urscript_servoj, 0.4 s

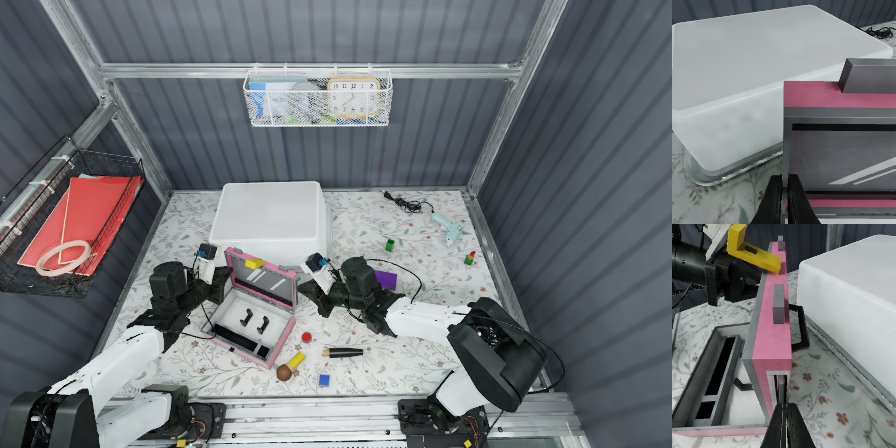R joints 42 86 36 26 -24 0, 258 22 146, 35 87 -35, 89 -42 -17, 0. L joints -4 62 23 9 18 11, 323 229 132, 81 -37 -45, -42 -91 0, 3. Camera -133 -60 867, 64 0 -77, -2 -100 -1
servoj([0.7303, 1.4927, 0.6269, 0.4501, -0.4268, -0.0030]) # right
rq_move(255) # right
servoj([-0.0628, 1.0787, 0.4002, 0.1615, 0.3147, 0.1958]) # left
rq_move(246) # left

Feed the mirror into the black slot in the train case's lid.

servoj([0.6848, 1.3661, 0.5333, 0.4262, -0.4806, -0.0240]) # right
servoj([-0.0663, 1.0789, 0.4001, 0.1626, 0.3107, 0.1939]) # left
rq_move(198) # left
